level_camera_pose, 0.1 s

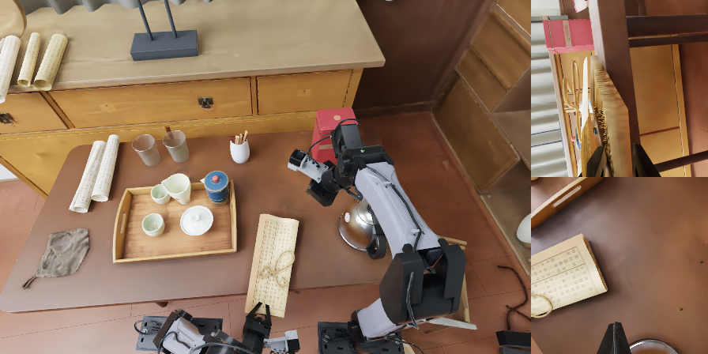R 113 700 416, -41 88 24, 51 1 86, 0. L -11 880 166, 29 21 93, -10 98 -19, 24. Camera 883, -1 83 55, 100 1 0
R528675354459588524551501586000 L497720291529521593490598481024

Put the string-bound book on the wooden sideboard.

R536667353464589529565501576000 L498718291531521593493598481008
